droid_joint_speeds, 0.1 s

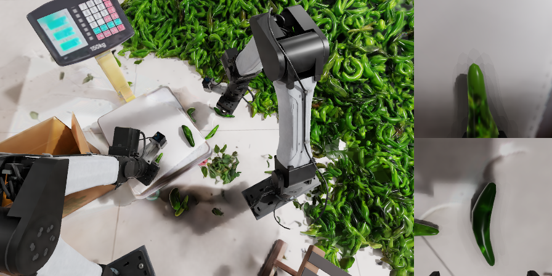R joints -9 127 59 -16 -7 -43, 354 -284 80, 13 10 -99, 56 -83 -1, 62. L joints -33 111 39 -3 9 28, 249 57 116, 14 -28 -95, -88 -47 1, 20. Camera -1 -19 830, 34 -17 -93, -46 -89 -1

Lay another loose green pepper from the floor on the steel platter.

[0.02, 0.08, 0.02, 0.05, 0.03, 0.02, 0.34, -0.01, -0.01, -0.01, 0.02, -0.01, -0.01, 0.78]
